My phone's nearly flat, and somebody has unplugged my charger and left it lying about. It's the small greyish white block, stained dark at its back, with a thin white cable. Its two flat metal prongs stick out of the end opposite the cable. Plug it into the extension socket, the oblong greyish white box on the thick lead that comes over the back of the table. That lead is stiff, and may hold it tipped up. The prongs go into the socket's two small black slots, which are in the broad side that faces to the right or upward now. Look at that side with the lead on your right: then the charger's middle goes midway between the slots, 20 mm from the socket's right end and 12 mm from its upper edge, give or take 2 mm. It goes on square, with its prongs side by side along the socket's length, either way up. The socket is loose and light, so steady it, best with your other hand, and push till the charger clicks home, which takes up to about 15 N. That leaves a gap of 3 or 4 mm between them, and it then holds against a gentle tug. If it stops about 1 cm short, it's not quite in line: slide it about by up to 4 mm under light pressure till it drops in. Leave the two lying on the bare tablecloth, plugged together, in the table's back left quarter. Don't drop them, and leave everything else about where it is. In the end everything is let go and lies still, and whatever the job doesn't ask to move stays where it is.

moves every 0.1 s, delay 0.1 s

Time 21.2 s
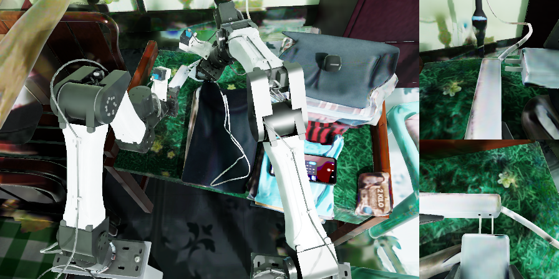C561 R483672404447580528542496591043 L464680399537527589592500462020

L500494500503499500490
L500496500
L500497499
hold
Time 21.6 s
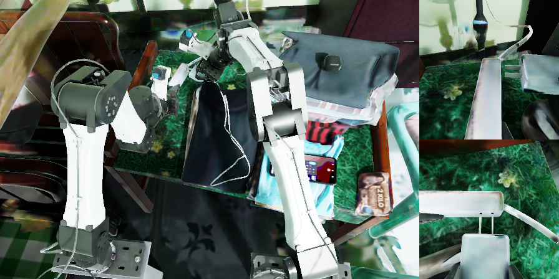C561 R483672404447580527542496591043 L464679399536524590593501463020

hold
L499502498
L500502499
hold
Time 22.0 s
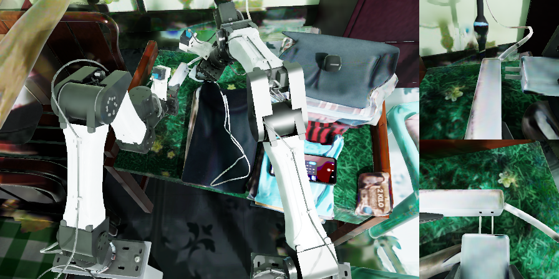C561 R483672404447580527542496591043 L464678399536524590593501463020

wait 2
L501500499
L502500498
L505500497500501500490
L507499497500502500490
L508498498
L508498498500502500490
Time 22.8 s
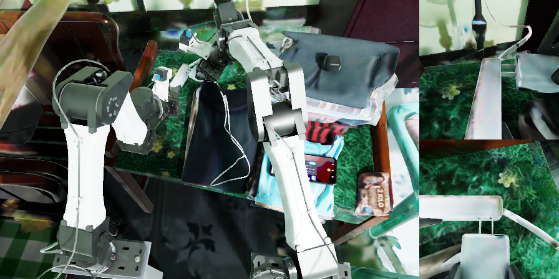C561 R483672404447580527542496591043 L466679398537524590592501462020

L509498498500502500490
L509498498500502500490
L507498498
L507498498
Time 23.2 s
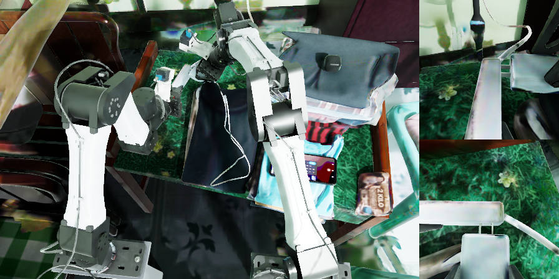C561 R483672404447580527542496591043 L467679398537524590592502462020

L507498498500503499490
L506498498500503499490
L506498498500503499490
L506498498500503499490
L506498498500503499490
L506498498500503499490
L506498498
L506498498
L505498498
L505498499
L504498499
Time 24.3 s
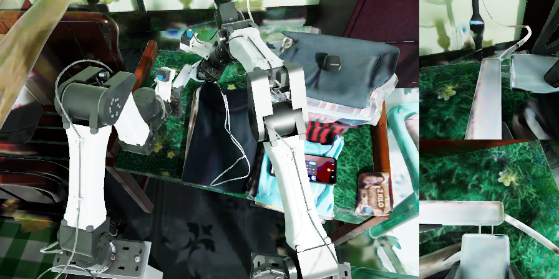C561 R484672404448581527542497591043 L467679397537525590592502461020

L504498499
L504498499
L504498499
R498499501 L503498499
L503498500
R498499501 L503498500
L503498500
R498499501 L503498500
L503498500
R498499501 L503498500
R498499501 L502498500
R498499501 L502498500
R498499501 L500498501
R498499501 L498497501500500500490
R498499501 L498497501
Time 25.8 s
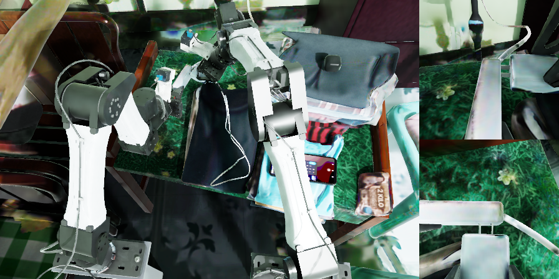C561 R484672404448581527542497591043 L467679397538525589592501461020

R498499501 L499496502
R498499501 L500495501
L500495501
L501495501
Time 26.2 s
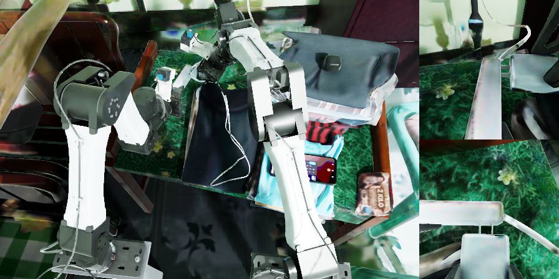C561 R484672404448581527542497591043 L467679397538526589592501461020

L502495501502501500490
L502495501
L502495501
L502495501
L502495501
L502495501
L502495501
L502495501
L502495501
L498495502502500500490
L495495503
L494495503502499500490
L494494504
L494493504503498500490
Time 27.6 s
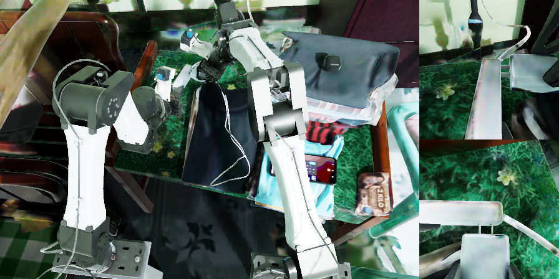C561 R484672404448581528542496591043 L467679397538526589592501460020

L495493503503499500490
L496493503503499500490
L498493503503499500490
L499493502503499500490
L501493502
L502493501503500500490
L502493501
L502493501
L502493501
L501493501
L502494501
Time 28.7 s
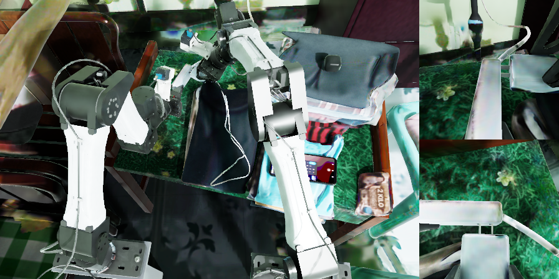C561 R484672404448581528542496591043 L467678398538525589592501460020

L501496501
L500497501
L500497501
R498500499 L503497500501501500490
R495500499 L506497499501502499490
R493499499500499501490 L508497498501503499490
R491499499 L510498497501504499490
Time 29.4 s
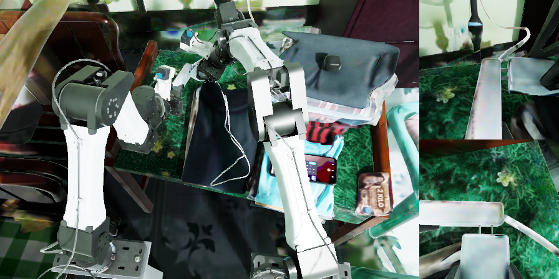C561 R484672404448581528542496591043 L467677398538524589592501460020

R489500499501499502490 L513498496500505499490
R486500499 L515499495500506498490
R484500499501498502490 L518500494499507498490
R482500499501497502490 L520499494499508498490
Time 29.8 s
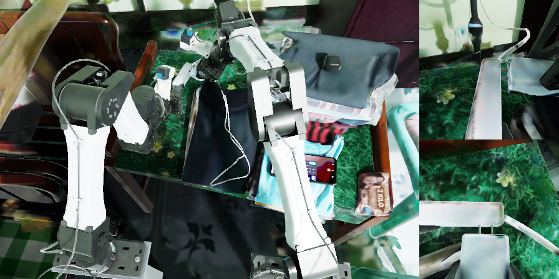C561 R484671404448581528543496590043 L467677398538523589592501460020

R482500500502497502490 L520499494499508498490
R482501499501497502490 L520500494499508498490
R483504499501497502490 L520503493499508498490
R483504499501497502490 L520503493498508499490
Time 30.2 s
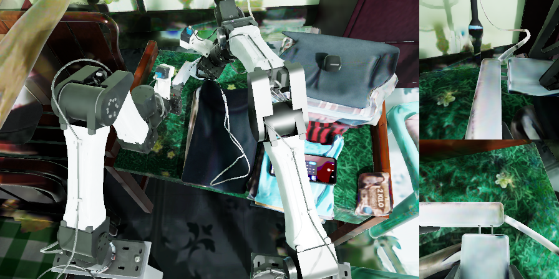C561 R484670405448580528543496590043 L467676398538522590592501460020

R483505498501497502490 L520504493498508499490
R483505498501497502490 L520504493498508499490
R483506498501497502490 L520504493498508499490
R483506498501496502490 L519504493498508499490
R483506498502496502490 L519504493498508499490
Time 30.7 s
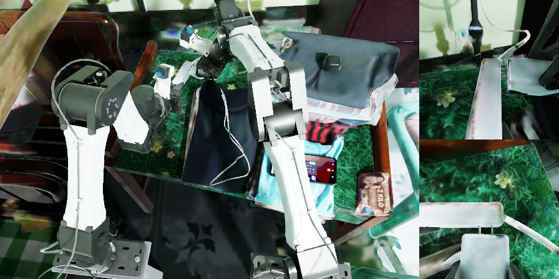C561 R484670405448580528544497590043 L468676398538522590592501460020

R483506498502496502490 L519504493498508499490
R481506498502496502490 L522504492498509499490
R479505498502496502490 L524504491498511498490
R477505498502495503490 L526504490498512498490
R475505498502495503490 L527504490497513498490
R473504498503495503490 L529504489497515498490
R471504498503494504490 L531504488497516497490
R469504498503494504490 L533505487497517497490
R468504498503493504490 L535505486497518497490
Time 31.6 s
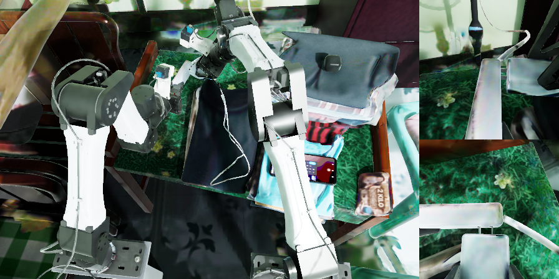C561 R484670405448580529545498589043 L468676398538522590592501460020

R468504498504493504490 L535505486497518497490
R469505497503492503490 L534506485496518497490
R469506496503493503490 L534507485496518497490
R469506495503493503490 L534507485496518497490
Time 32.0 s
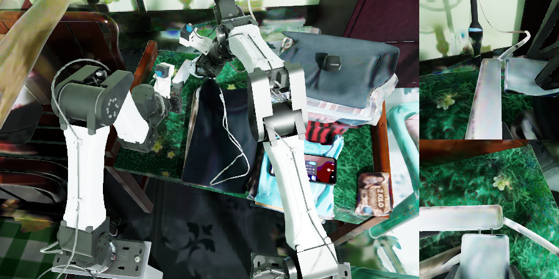C561 R483669406447580529545497589043 L468675399539521590592501460020

R469507495503493503490 L534507485496518497490
R469507495503493503490 L534507484496518498490
R469507495503493503490 L534507485496518497490
R469507495503493503490 L534507485496518497490
R475507495503494503490 L528507487496515498490
R480508496502494502490 L521507489497513499490
R484509496502495501490 L515507491497510499490
R489507496502495501490 L509506494498507500490
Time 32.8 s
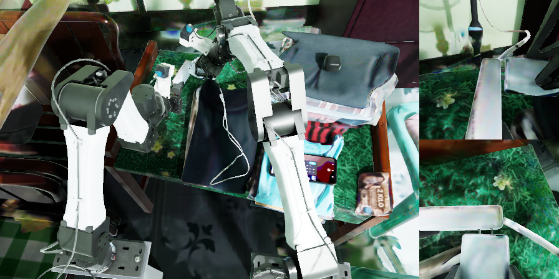C561 R483669405447580529545497589043 L468676399539522590592500460020

R494508496501496500490 L503506496498504500490
R498509496501497499490 L497506498499502501490
R504509496500497498490 L492505499499499501490
R509510496500498498490 L486505501499497501490
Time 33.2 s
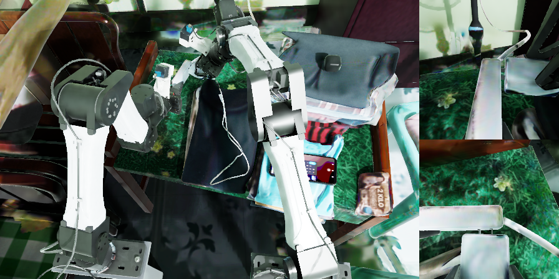C561 R483670405446579529544498590043 L467676399538522590592501460020

R509509496500499497490 L488505502499497501490
R509509496500499497490 L489505502499497501490
R510507497499500496490 L490504502499497500490
R510507497499500496490 L490504502499497500490
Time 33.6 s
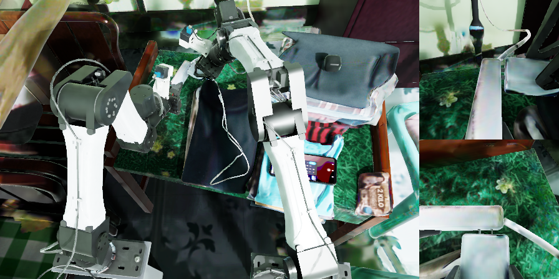C561 R482670405445578529543498590043 L467676398538522590592502460020

R510507497499500495490 L490504502499497500490
R510507497499500495490 L490504502499497500490
R510507497499500496490 L491504502499497500490
R510507497499501496490 L491504502499497500490
R510507497499501496490 L491504502499497500490
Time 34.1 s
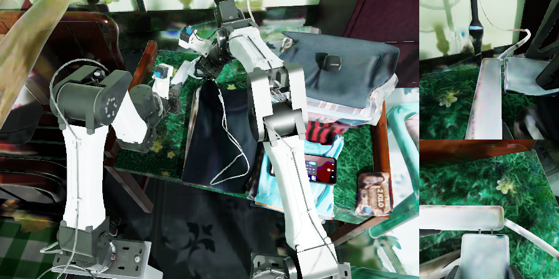C561 R482670405444578528542497591043 L467676398539522589591502459020

R509507498499501496490 L491503503499496500490
R508506499499501496490 L491503503499495500490
R507506499499501496490 L491503503499495500490
R507506498498501497490 L492503503499496500490
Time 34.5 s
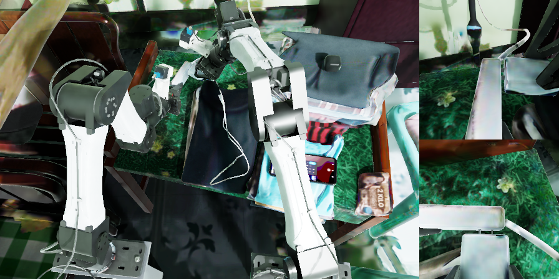C561 R483670405445578528542497591043 L467676398540522589591502459020

R507506499498501497490 L492503503499496500490
R506506499498501497490 L493502502500496500490
R506505499498501497490 L494502502500496500490
R506505499498502498490 L494502502500497500490
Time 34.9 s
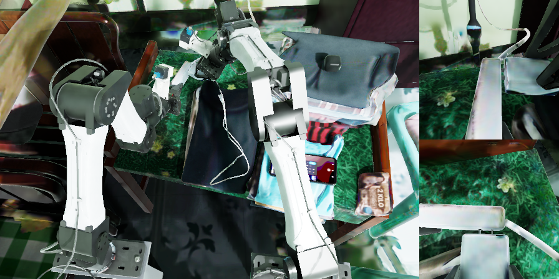C561 R483670405445579528541496591043 L467676398540523589591501458020

R505505499 L494502502500497500490
R504505499 L494502502500496500490
R502505499 L494501502500497500490
R501504498 L494501502500497500490
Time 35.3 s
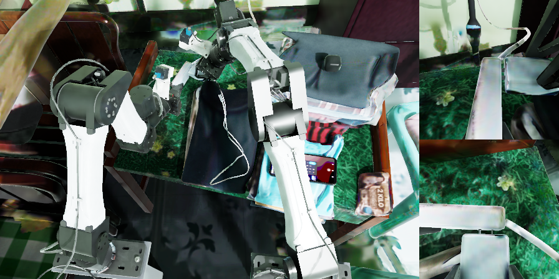C561 R483670404446580528541496591043 L467677398540523589591501458020

R501504498 L494501502500497501490
R501504498 L494500502500497501490
R501504498 L495500502
R501504498 L495500502
R502504498 L496500502
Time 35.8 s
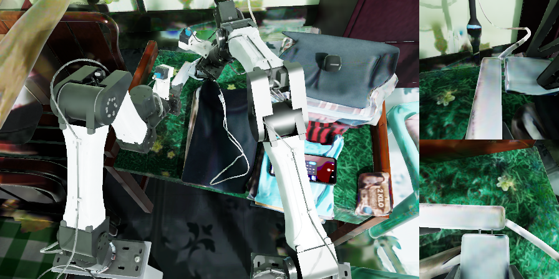C561 R483671405446579529541495591043 L467677398540523589591501459020

R502503498 L496500502
R502503498 L496500502
R502503498 L497500502
R502503498498500500505 L497500501
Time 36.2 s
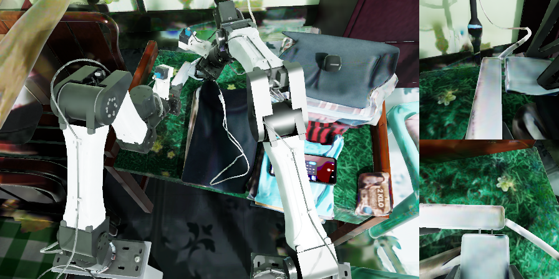C561 R482671405446579529542495591043 L467677398539523589591501459020

R502503498 L497500501
R502502498 L497500501
R502502499 L497500501
R501502499 L498500501
R502500499499500500523 L498500501
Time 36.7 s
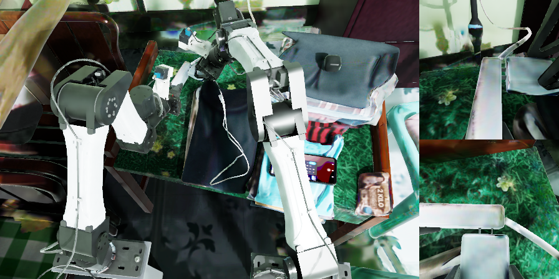C561 R482671405446579529542495591043 L467677398539523589592501460020

R503499498499500500523 L498500501
R506488496500500501520
R501474499504498503506 L516499495500508499490
R500460497506497504500 L520501498499510501490
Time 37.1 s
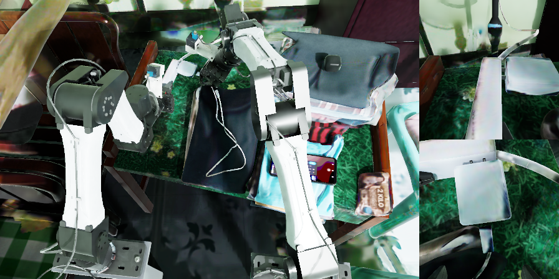C561 R490676401452585523545502589070 L458677401527523594596504472020

R500442498510497505500 L517502504499510504490
R508430494512500506500 L506505517497507509490
R515425491513503506500 L496508527496505514490
R521427488514505506500 L490516530495503517490
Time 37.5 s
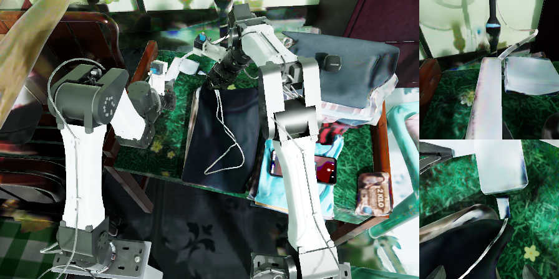C561 R497668394454586521548505588070 L460676406527525593595509470020

R523431489515507505500 L484524529494501518490
R524436488515508505500 L484538525492501519490
R524438489514509505500 L485551521490500519490
R523439490514509505500 L488554515489501516490
